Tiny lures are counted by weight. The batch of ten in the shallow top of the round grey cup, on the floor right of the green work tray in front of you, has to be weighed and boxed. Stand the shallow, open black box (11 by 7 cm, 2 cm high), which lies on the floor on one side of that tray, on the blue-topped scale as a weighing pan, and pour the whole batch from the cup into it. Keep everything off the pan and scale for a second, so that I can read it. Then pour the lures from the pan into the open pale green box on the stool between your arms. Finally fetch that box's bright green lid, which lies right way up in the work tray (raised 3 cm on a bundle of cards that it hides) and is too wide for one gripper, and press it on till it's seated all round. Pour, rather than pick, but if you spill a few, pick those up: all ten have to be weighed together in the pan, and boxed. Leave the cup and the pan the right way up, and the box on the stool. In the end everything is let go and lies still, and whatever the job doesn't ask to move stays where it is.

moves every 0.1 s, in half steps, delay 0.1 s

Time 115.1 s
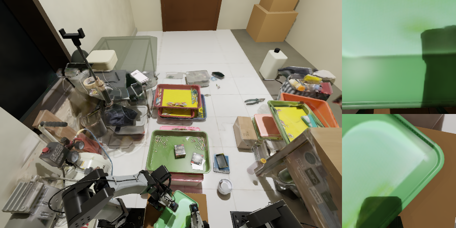C549 R521718268488586549599505515000 L490718286536589473442499419061

R551498512512502495500 L454506524506496504500
R545494511510502495500 L470496526510498503500
R531488514508504495500 L486486521510500501500
R521454514504504500514 L493460513508500503495
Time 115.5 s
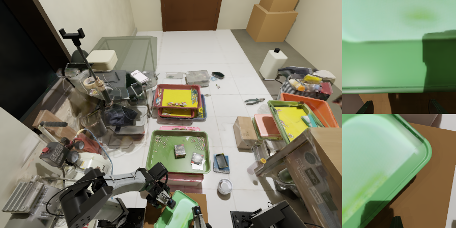C549 R524718265487586550599505516000 L487717288537589472442499418061

R515420511500504502509 L499436512510500503495
R527418508494502506530 L508440503515498507492
R545436507488502507525 L517456491519498513492
R557466514492502501513 L509478489515494517492
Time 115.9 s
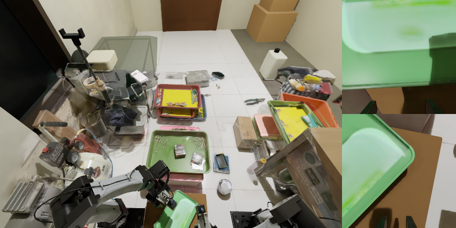C549 R527706264487588545599507516028 L489708286535589472439499421052

R576478518494502494529 L507486491518488521492
R588482519493502490529 L509488491520488525492
R576484518493504492514 L508490497520488521492
R570486519494504494529 L512496501520484521492
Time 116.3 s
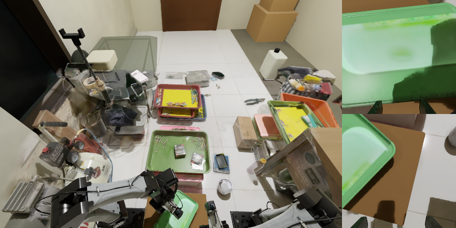C549 R536699263486592536598509516063 L493705280527593476436499423040

R572492521495504492529 L510504499520484523492
R572492523497504490514 L514506499520486521492
R556498522500504494500 L509506507519486517492
R538508521506502494500 L507506510517486515492
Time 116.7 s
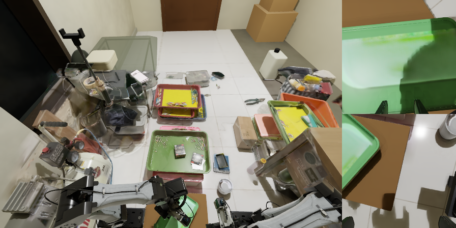C549 R545694262486595528598510515092 L498704276520596482437498422028

R528516524509502491500 L507508510517488513493
R522518526511502491500 L509508509515490511500
R522518528511504491500 L505508512515490511500
R522518528511504491500 L503506514513490509500
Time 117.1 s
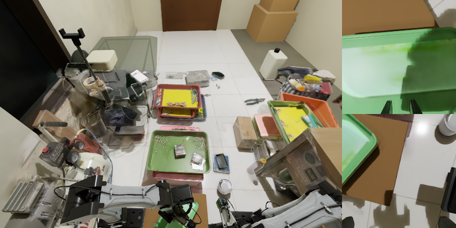C549 R546693261486596526598511515092 L501705273515598485438498421021

R522518528513502491500 L503504514513490507500
R514512525512502495500 L503504512513492507500
R506504520510502499500 L503506512513492509500
R501500516508502499500 L499506516513494507500
